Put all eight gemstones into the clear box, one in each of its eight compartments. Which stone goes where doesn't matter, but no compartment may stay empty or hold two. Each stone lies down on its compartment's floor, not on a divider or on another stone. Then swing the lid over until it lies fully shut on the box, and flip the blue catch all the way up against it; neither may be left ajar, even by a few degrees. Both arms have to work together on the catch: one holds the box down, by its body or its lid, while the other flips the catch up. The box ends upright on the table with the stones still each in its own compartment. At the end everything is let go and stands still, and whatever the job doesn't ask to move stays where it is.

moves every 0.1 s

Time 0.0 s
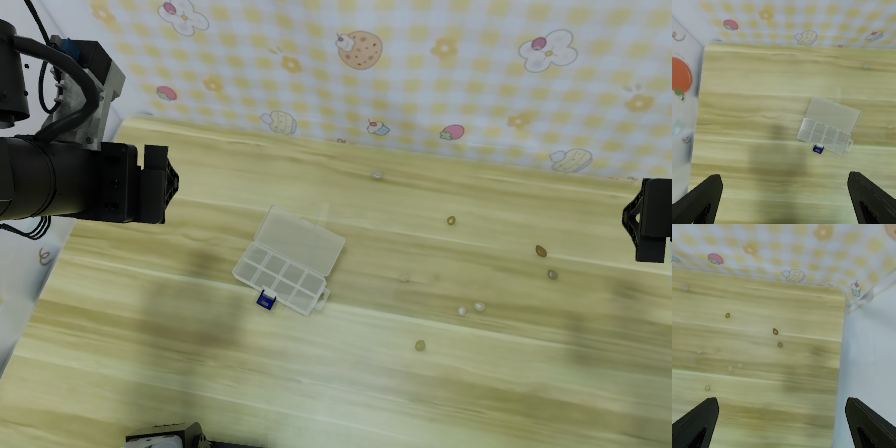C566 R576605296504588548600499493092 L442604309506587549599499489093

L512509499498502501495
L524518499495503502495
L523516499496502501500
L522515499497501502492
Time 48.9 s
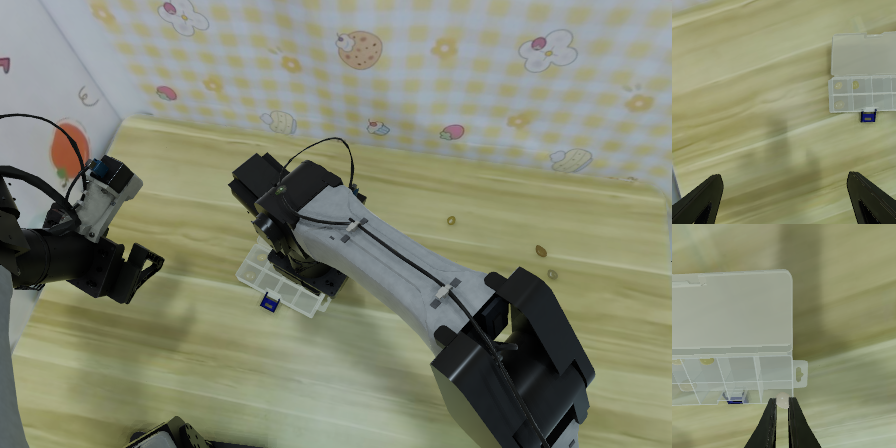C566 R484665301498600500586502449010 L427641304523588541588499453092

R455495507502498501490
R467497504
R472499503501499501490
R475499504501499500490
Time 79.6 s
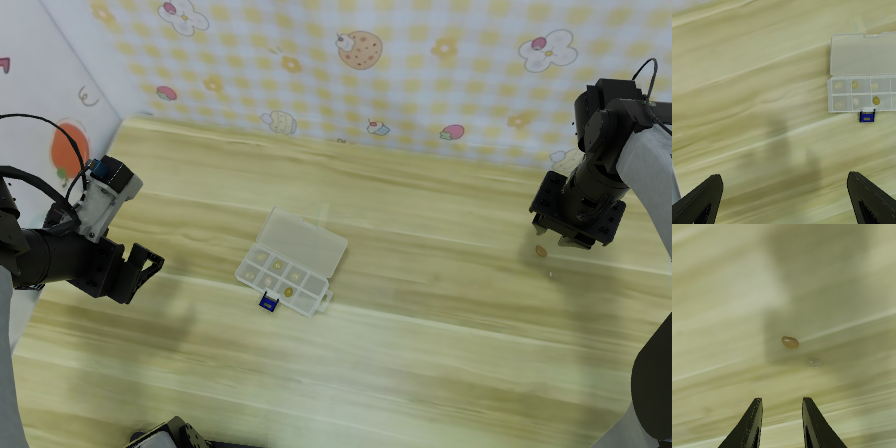C566 R571662315499600498586500449030 L427641304523588541588499453092

R516517505502496499500
R510524504502496500500
R506530496498497500500
R503525494498498500500
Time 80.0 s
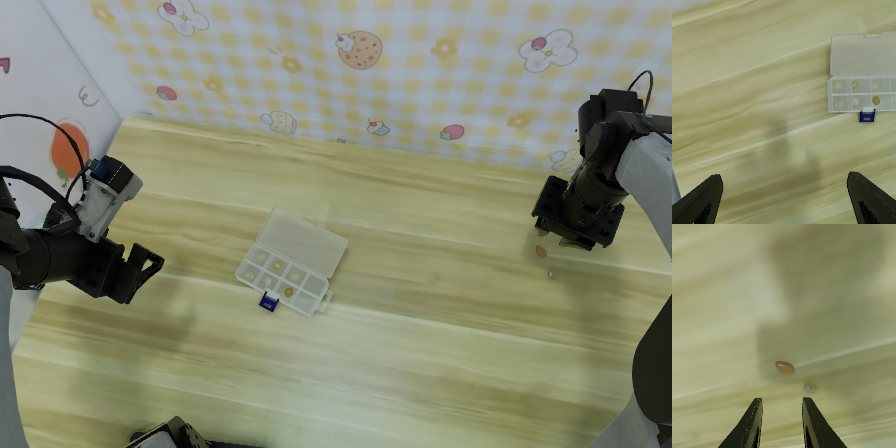C566 R573669317499600500587501452030 L427641304523588541588499453092

R503520495
R503516496
R503515496
R502514495
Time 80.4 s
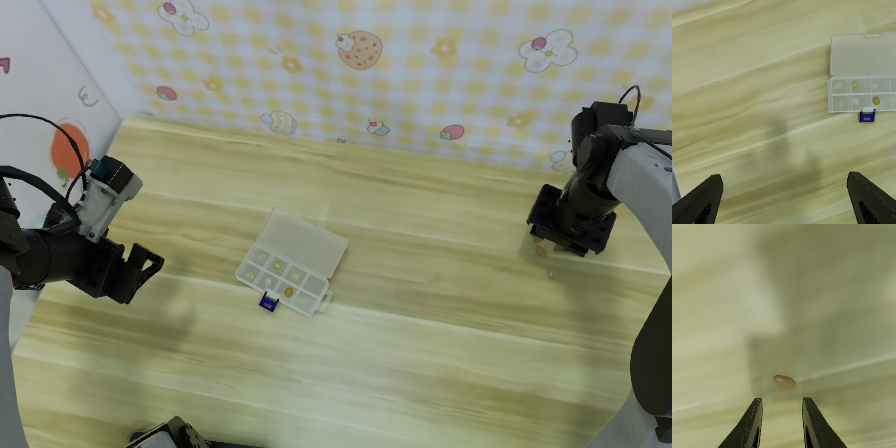C566 R573674317499600500588501452030 L427641304523588541588499453092

R503512496
R501510496
R500510497
R499511497499498500500
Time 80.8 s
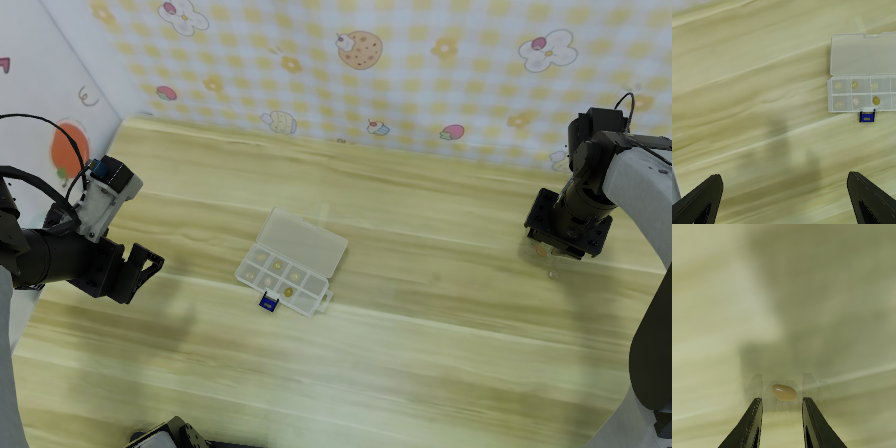C566 R573676317499600500588501452030 L427641304523588541588499453092

R500510497
R501507496
R501504496
R501503497
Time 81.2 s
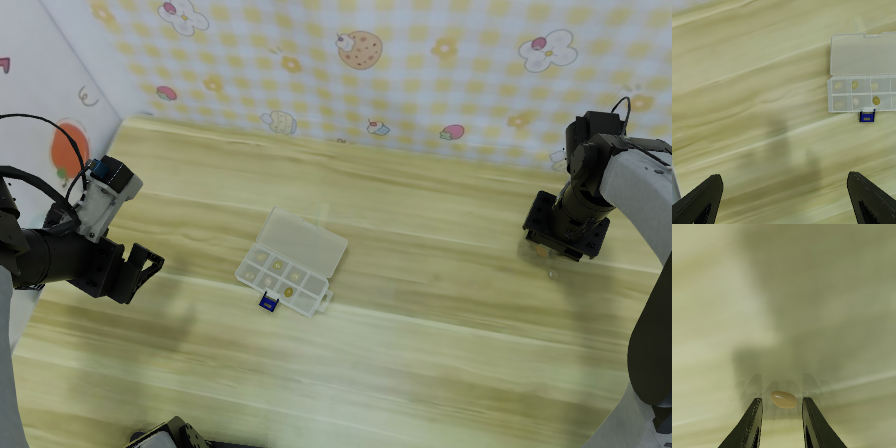C566 R573678317499600499588501452030 L427641304523588541588499453092

R501503497
R501502497
R501501498
hold
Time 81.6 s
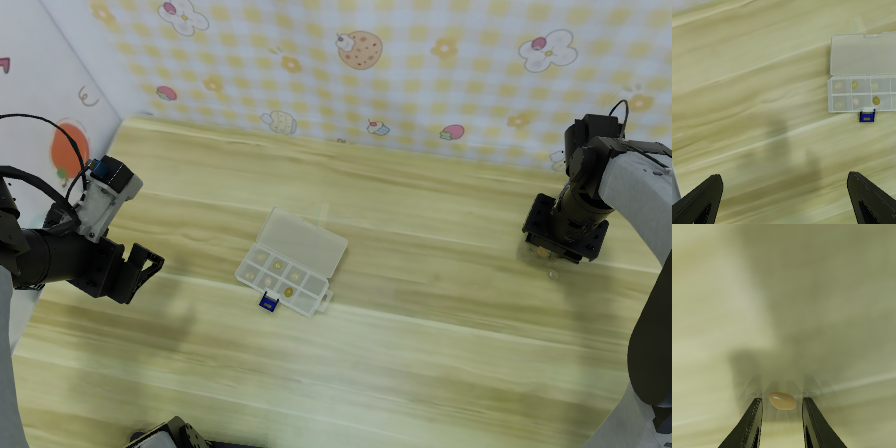C566 R573679316499600499588500453030 L427641304523588541588499453092

hold
hold
R500499500500500500478
R500499500500500500478
